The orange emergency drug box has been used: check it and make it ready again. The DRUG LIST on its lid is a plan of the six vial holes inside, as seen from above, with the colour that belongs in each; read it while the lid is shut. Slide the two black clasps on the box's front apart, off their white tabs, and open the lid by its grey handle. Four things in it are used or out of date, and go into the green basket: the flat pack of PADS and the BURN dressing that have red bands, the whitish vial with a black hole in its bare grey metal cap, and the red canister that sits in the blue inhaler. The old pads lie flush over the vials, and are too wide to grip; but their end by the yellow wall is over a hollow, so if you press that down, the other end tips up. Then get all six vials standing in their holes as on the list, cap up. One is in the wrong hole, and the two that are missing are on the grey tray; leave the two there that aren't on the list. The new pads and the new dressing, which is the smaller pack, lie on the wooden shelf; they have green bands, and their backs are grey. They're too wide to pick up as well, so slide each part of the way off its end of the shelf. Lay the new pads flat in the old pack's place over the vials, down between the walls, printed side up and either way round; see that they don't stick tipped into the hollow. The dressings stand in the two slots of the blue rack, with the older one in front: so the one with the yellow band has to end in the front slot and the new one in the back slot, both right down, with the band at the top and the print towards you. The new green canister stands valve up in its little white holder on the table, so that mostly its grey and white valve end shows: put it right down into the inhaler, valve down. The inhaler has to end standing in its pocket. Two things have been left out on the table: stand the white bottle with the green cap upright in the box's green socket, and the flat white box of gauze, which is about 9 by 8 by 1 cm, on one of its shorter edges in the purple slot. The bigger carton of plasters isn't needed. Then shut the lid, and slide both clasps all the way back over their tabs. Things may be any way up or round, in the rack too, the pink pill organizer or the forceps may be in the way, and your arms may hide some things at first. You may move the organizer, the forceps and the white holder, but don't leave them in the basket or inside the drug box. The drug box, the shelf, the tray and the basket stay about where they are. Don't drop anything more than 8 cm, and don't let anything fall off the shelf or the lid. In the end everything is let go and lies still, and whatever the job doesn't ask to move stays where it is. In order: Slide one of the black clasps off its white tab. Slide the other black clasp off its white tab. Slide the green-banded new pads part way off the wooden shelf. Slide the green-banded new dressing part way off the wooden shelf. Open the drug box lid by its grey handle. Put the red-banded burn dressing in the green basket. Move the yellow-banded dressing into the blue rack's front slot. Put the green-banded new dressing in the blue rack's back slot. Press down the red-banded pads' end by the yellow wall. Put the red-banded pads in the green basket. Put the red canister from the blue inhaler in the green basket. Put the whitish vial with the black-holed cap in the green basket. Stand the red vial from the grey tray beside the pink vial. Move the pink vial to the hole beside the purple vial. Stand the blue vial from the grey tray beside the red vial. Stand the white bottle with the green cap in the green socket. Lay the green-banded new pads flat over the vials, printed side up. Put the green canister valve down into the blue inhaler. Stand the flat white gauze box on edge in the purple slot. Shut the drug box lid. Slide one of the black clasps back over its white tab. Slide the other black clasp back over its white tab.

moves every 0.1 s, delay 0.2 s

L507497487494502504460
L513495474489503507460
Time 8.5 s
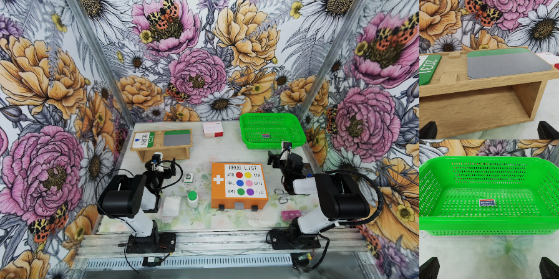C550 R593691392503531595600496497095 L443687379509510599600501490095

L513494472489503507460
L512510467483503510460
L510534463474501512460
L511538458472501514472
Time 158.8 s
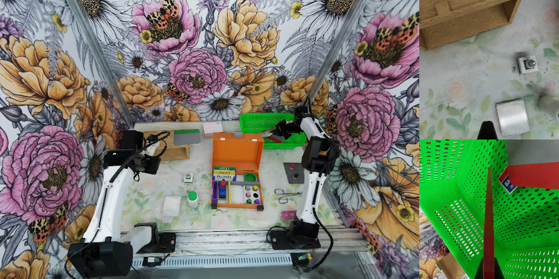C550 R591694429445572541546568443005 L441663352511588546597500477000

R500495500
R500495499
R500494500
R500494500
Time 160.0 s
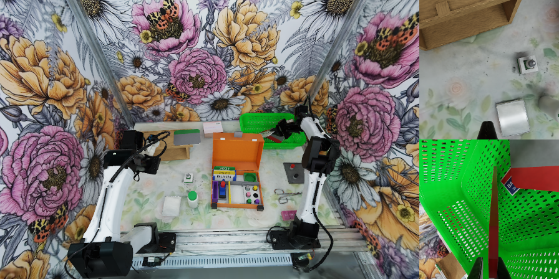C550 R591693430445572542547569444037 L441663352511588546597500477000

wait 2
R500499499
R499500497499500500500
R503490492498500500500
R507481487497500501500
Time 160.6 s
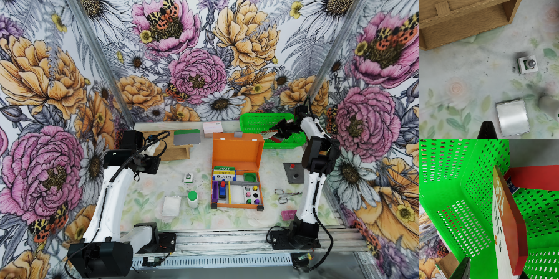C550 R591692429445572542547568444037 L441663352511588546597500477000

R511472485
R513466485
R516464485
R514467484498500501500
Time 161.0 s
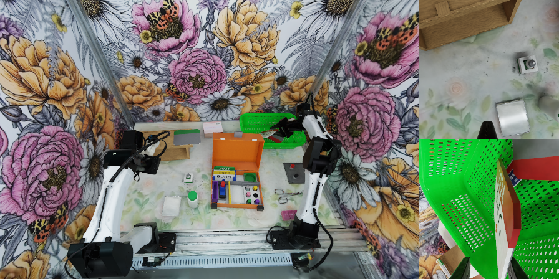C550 R592685427445573541547568444037 L441663352511588546597500477000

R501468478498497498500
R489469471498494495500
R475467464499491492500
R467465461501489489500
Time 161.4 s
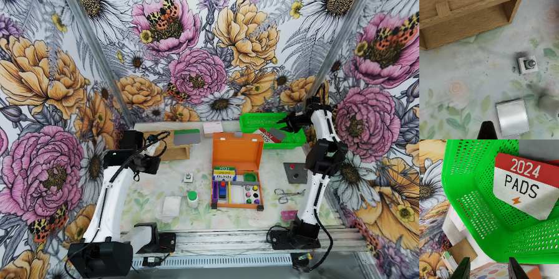C550 R595672422446573542549568445037 L441663352511588546597500477000

R464473462500488489500
R468485464498490489500
R476497470497492490500
R478504471496493489500
